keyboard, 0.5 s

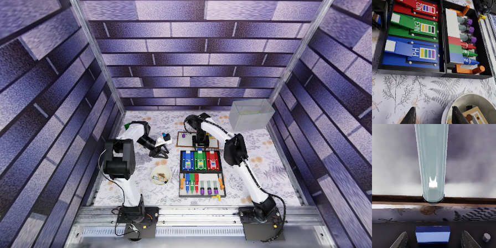R 92 848 509, 2 99 -17, 100 -2 0, 55. L -109 761 417, 74 64 -21, -2 -29 -96, 39. Camera 886, 0 76 65, 100 0 0

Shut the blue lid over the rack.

R> f9 s1 x1
